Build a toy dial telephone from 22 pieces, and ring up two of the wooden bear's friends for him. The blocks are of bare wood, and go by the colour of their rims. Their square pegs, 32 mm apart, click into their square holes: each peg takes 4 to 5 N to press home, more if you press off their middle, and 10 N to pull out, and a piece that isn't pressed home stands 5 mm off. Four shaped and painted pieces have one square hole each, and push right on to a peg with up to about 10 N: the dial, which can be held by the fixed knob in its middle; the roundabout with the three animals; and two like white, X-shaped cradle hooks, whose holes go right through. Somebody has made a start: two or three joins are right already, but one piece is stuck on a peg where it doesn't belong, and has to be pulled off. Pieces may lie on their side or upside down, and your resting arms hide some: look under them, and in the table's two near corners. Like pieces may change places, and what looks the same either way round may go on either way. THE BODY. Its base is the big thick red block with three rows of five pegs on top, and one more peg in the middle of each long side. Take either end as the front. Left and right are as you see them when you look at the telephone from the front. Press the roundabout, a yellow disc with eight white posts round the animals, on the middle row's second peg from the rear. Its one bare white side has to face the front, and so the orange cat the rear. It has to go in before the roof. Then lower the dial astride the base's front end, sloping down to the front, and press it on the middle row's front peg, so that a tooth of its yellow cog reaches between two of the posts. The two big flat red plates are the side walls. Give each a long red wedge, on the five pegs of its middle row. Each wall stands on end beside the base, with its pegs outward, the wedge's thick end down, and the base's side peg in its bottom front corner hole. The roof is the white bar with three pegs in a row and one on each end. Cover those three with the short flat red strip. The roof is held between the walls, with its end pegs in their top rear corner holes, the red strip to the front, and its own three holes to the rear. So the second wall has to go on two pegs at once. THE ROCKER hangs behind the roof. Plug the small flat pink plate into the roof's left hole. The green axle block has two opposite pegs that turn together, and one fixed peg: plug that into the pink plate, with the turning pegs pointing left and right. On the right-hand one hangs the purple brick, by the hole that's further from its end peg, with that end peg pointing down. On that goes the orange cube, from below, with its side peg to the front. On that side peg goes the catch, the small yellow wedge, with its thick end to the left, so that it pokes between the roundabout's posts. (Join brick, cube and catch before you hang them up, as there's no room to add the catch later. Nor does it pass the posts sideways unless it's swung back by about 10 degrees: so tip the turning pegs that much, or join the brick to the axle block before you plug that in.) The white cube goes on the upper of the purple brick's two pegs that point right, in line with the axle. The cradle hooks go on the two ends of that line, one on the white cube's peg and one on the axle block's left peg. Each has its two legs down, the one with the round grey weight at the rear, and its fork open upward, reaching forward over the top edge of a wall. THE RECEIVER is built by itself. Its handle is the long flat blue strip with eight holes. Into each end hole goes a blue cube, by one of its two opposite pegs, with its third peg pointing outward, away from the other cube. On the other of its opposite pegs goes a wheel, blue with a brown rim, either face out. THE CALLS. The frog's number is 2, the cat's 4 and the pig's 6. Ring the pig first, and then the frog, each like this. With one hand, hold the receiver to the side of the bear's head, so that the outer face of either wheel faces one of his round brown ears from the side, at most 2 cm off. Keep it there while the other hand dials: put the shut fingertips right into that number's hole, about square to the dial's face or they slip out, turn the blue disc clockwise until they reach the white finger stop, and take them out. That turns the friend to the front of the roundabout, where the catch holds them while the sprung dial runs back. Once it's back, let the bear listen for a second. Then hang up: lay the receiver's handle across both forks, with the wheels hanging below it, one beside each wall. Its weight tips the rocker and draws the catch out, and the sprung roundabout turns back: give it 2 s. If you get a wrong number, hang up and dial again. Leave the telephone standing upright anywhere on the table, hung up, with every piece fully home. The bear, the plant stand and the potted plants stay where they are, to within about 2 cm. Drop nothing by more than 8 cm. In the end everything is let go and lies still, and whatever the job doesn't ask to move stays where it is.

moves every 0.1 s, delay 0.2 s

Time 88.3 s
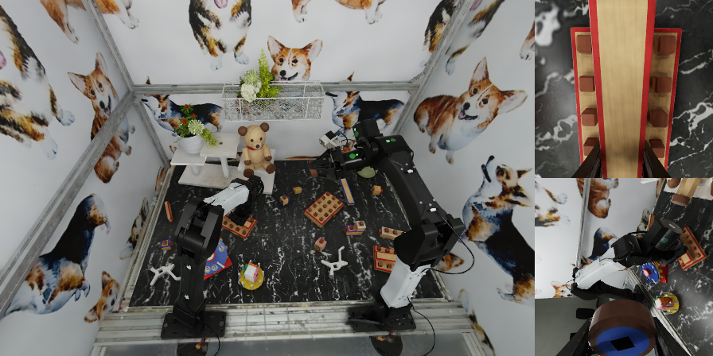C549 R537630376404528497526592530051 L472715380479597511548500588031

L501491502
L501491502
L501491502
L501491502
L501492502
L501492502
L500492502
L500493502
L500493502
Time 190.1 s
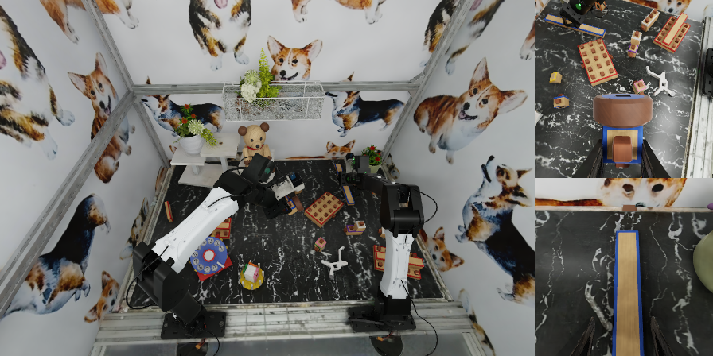C549 R597712439492572569600502509052 L521656354564575518532495406031

R499498502
R499498502
R499498502
R499499502
R499498502
R499498502
R499499502
R499499502
R499503506
R499508510
R499512514
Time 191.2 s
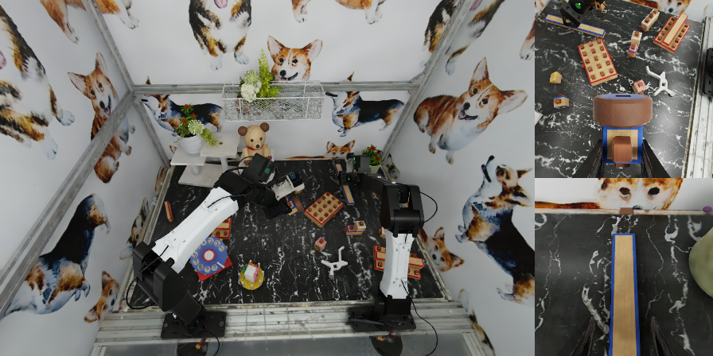C549 R598711439493572569600502509052 L521656354564575518532495406031

R499513513
R499509510
R499505509
R499503509
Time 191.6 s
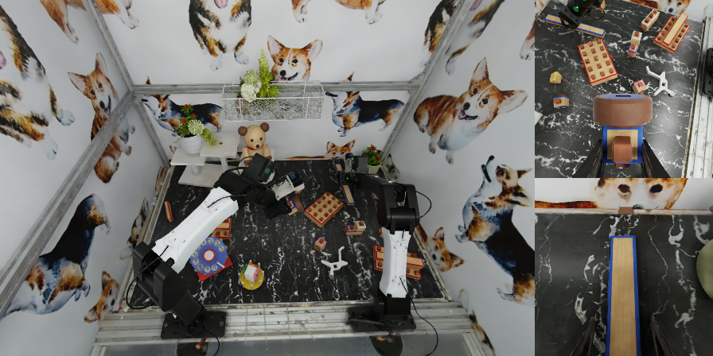C549 R598715443493572570600501509052 L521656354564575518532495406031

R499504509
R499506507
R499508506
R499507505
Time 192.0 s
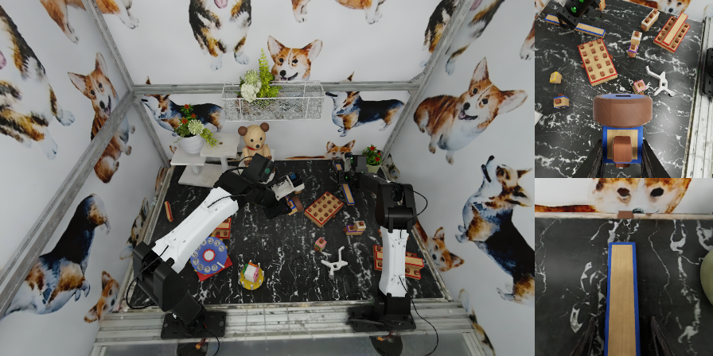C549 R598716446493571570600501509052 L521656354564575518532495406031

R499505504
R499503501
R499502500
R499502499
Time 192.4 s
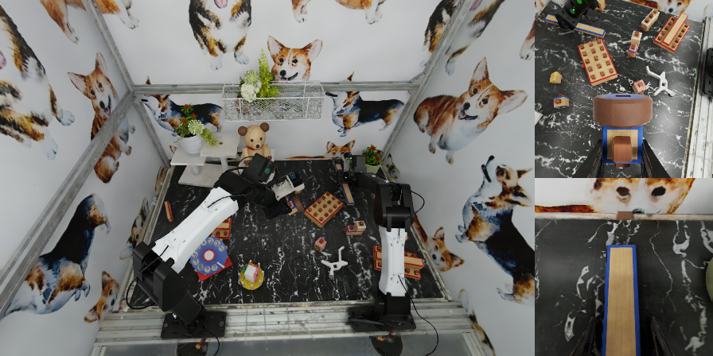C549 R598718448493570571600501509052 L521656354564575518532495406031

R498502499
R498502499
R499502499
R498502499
R499502499
R498502499
R498502499
R498502499
R498502499
R498502499
R499502499
R498502499
R498503499
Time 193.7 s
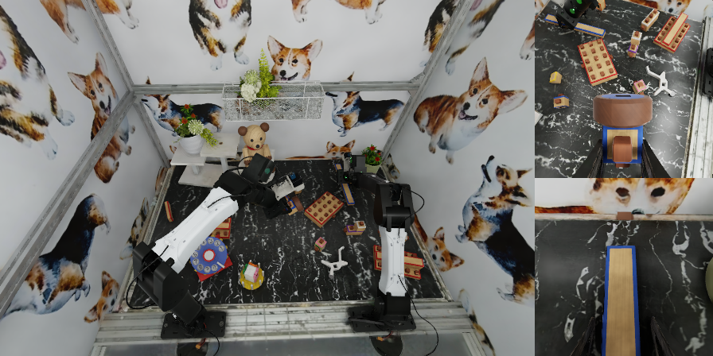C549 R598718448493570571600501508052 L521656354564575518532495406031

R498503499
R498503499
R498502499
R498502499
R499502499
R499502499
R499502499
R498501499
R498502499
R499502499500500500460
R499501499500500500460
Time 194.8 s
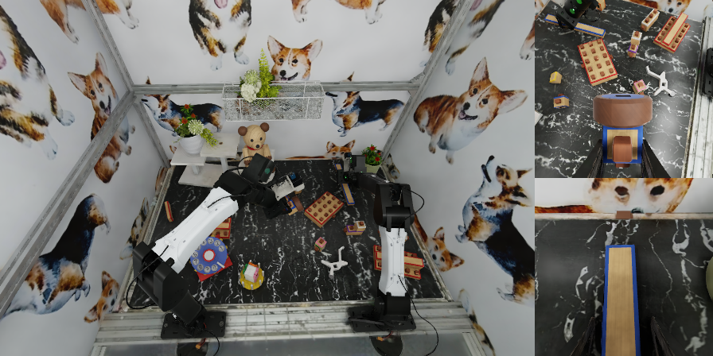C549 R598718448493571570600502508052 L521656354564575518532495406031

R499501500500500500467
R499502499500500500471
R499502499500500500470
R499502499500500500470
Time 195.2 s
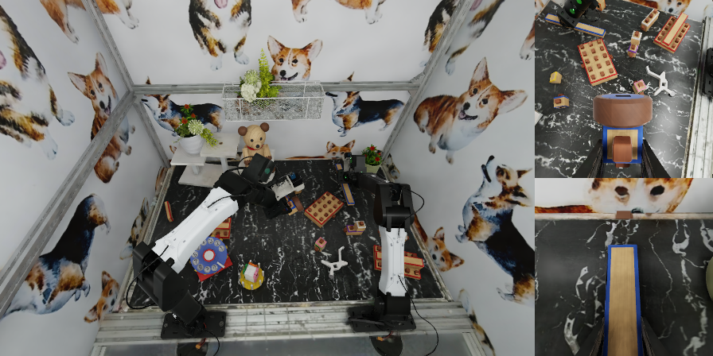C549 R598718448493571570600502508031 L521656354564575518532495406031

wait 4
L493507505500500501490
L487514509
L479523514501501502490
L474526519501502502490
L476523519503503501490
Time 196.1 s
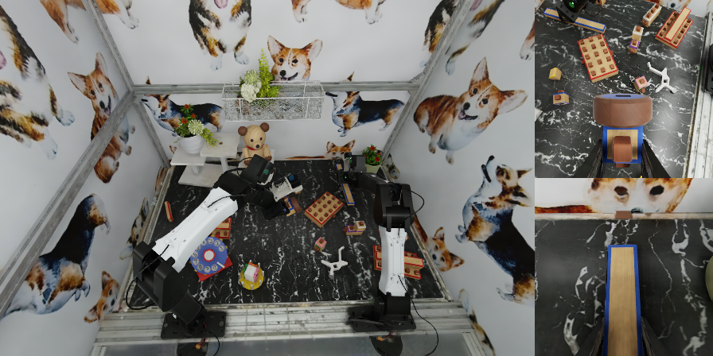C549 R598718448493571570600502507031 L518660355562576517533494406031

L477522518503504500490
L478525517503505499490
L478525516502505499490
L478526518502505499490
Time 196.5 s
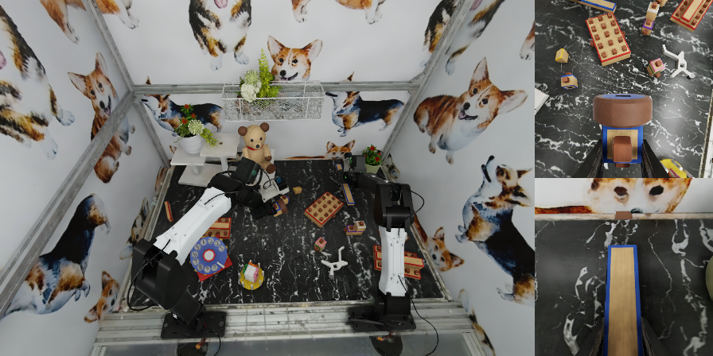C549 R598718448493570571600502507031 L508669361559579518534496406031

L479527519502505499490
L480530518501505499490
L479534519500504499490
L479534521500504498490
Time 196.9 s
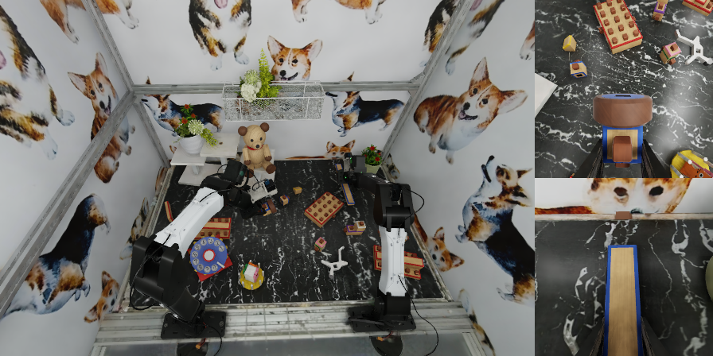C549 R598718448493570571600502507031 L500675365559579519533498406031

L480532521500504498490
L482532524500504497490
L484532526500505497490
L485531526500504497490
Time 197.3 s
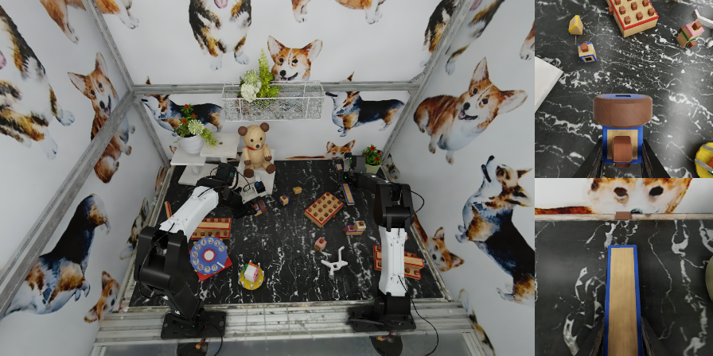C549 R598718448493570571600502507031 L491685372558579519532499405031

L485531527500504497490
L485528529501504496490
L488522528502504496490
L487523527503503496490
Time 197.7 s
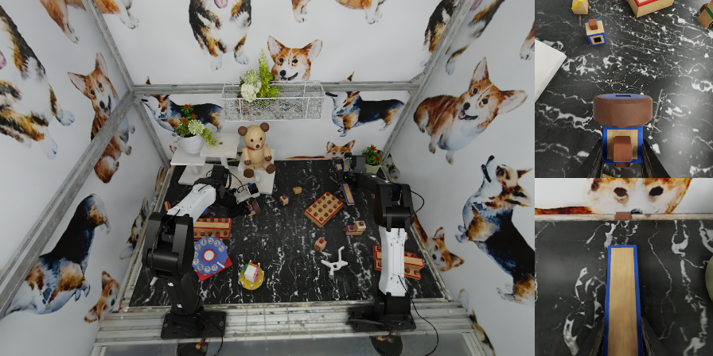C549 R598718448493570571600502507031 L484696378558580516531497405031

L489523523503503496490
L491519519502503496490
L494520516501502496490
L497517512501502496490
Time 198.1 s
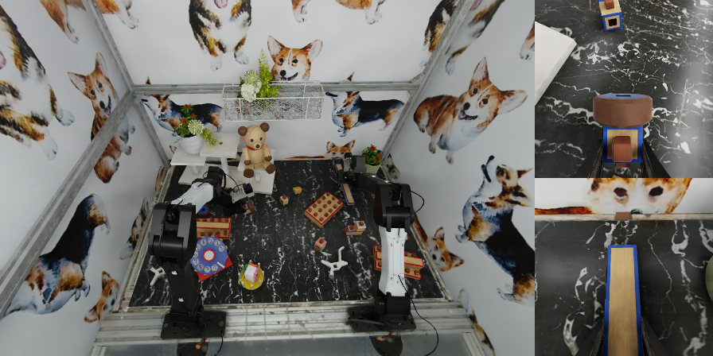C549 R598718448493570571600502507031 L480703385558579517530498405031

L499517510501502496490
L499514507500501496490
L500515504499501496490
L500515502498501496490
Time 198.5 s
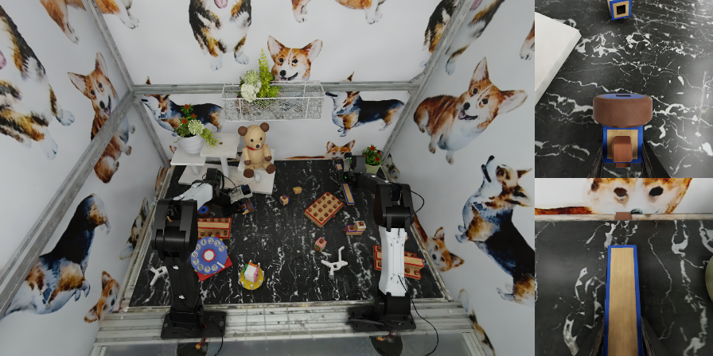C549 R598718448493570571600502507031 L477709388559579518529501404031

L501518499497501496490
L501520497496501496490
L501518496495500497490
L501517496495500497490
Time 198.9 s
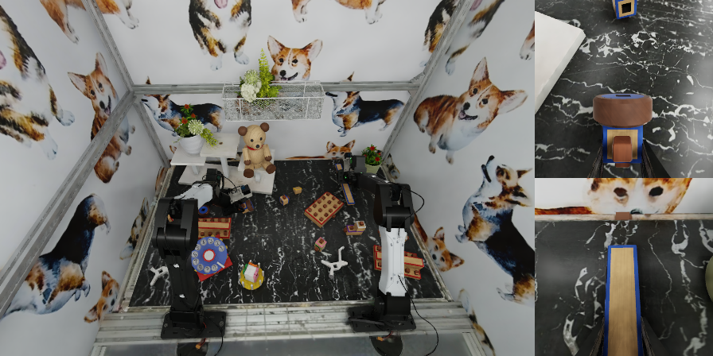C549 R598718448493570571600502507031 L477711390559578520528503404031

L501517497496500497490
L501516496496500497490
L501515495495500497490
L501513495495500497490
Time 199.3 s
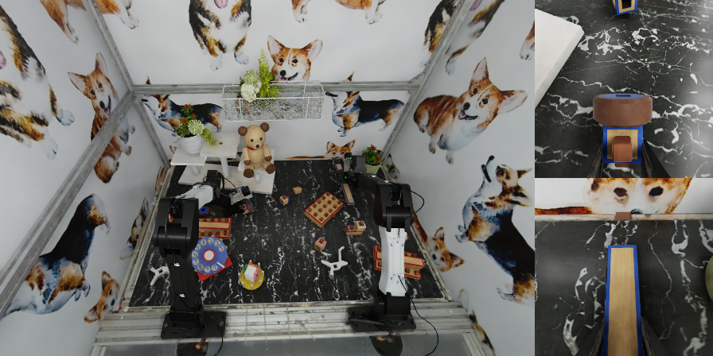C549 R598718448493570571600502507031 L477713390560578520528503404031

L501512496495500497490
L501512496495500497490
L501512495495500497490
L501512495495500497490
L501512495495500497490
L500512495495500497490
L501512495495500497490
L500510495495500497490
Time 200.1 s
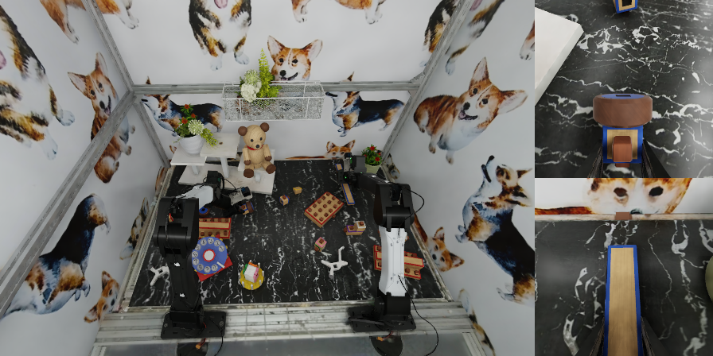C549 R598718448493570571600502507031 L477713390560578520528503404031

L500507496496500497490
L500506497496500497490
L500506497496500498490
L501506497496500498490
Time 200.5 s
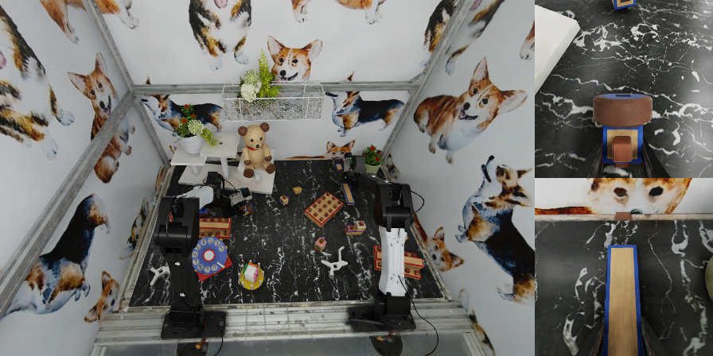C549 R598718448493570571600502507031 L477715390560578519528502404031

L501506497497500498490
L501505497497500498490
L500506497497500498490
L500505497497500498490
L501506497497500498490
L501506497497500498490
L500506497497500498490
L501506497497500498490
L501506497497500498490
L500506497497500498490
L500506496497500498490
L500507496497500497490
L500508496497500497490
L500507497497500497490
L500506497497500497490
L500506497497500498490
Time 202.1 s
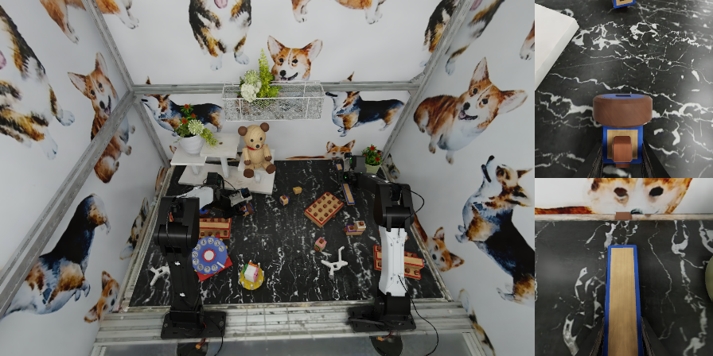C549 R598718448493570571600502507031 L477715390560577519528501404031

L500506497497500498490
L500506497497500498490
L500506497497500498490
L500506497497500498490
L500506497497500498490
L500504498
L501502498
L501500498
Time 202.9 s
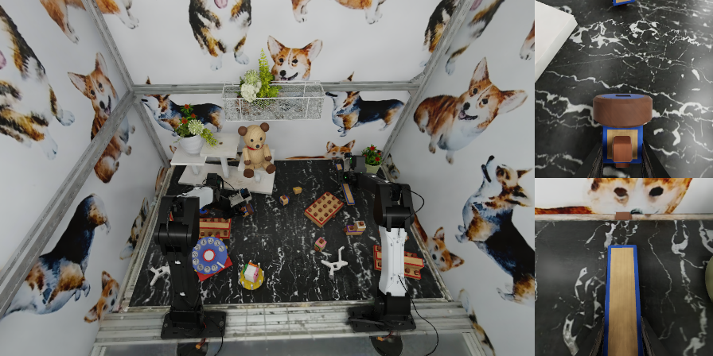C549 R598718448493570571600502507031 L477716389561577518529500404031

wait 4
L501500499499500500518
L501500499499500500518
L500500499499500500516
hold
